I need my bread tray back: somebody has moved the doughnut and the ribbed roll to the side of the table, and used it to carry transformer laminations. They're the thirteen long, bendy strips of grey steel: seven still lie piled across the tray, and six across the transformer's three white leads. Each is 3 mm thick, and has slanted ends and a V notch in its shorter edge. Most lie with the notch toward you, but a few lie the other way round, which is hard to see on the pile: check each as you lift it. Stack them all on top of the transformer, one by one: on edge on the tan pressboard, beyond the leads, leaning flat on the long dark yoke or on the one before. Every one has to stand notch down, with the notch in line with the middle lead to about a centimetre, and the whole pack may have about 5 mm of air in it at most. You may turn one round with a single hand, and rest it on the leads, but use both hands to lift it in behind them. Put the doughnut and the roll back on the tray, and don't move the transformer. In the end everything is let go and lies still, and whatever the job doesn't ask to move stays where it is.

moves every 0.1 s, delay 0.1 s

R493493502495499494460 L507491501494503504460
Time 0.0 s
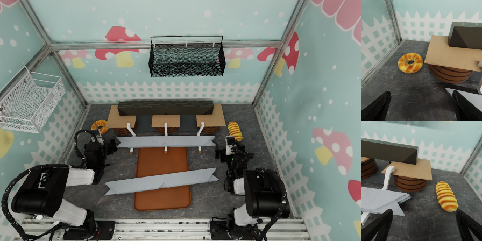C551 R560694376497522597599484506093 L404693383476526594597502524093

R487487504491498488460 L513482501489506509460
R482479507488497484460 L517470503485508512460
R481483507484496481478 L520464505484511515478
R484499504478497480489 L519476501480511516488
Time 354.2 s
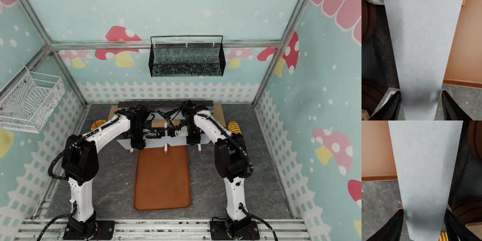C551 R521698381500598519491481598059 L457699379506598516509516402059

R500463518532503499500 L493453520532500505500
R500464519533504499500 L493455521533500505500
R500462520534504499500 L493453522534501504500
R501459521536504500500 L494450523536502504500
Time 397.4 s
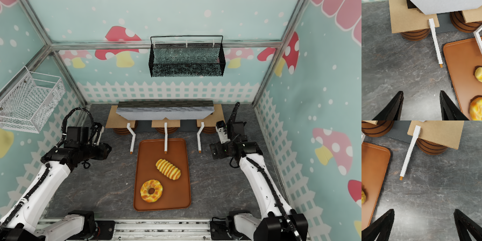C551 R550680359494585553595489529088 L418676360512576564599498484053

hold
hold
hold
hold
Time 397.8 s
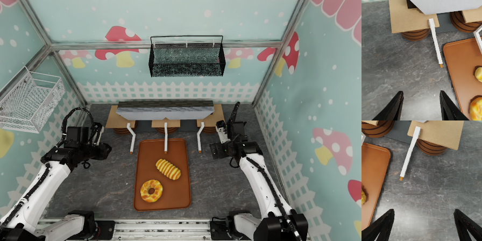C551 R550680359494585553595489529088 L418676360512576564599498484053

hold
hold
hold
hold
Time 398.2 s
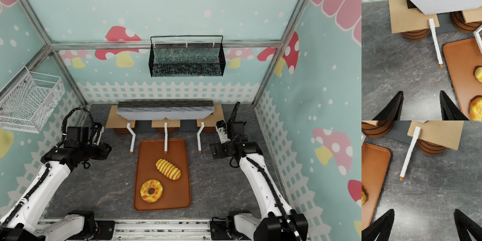C551 R550680359494585553595489529088 L418676360512576564599498484053

done
